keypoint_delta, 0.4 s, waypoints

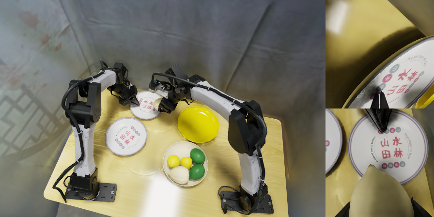R 11 749 510, -46 86 22, 39 -3 92, 65. L -119 836 571, 53 85 -1, 82 -50 28, 0. Camera 855, 1 84 54, 100 -1 0

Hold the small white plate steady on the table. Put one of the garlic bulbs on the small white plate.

R481534563482484507477490494 L500507497494504496493503496
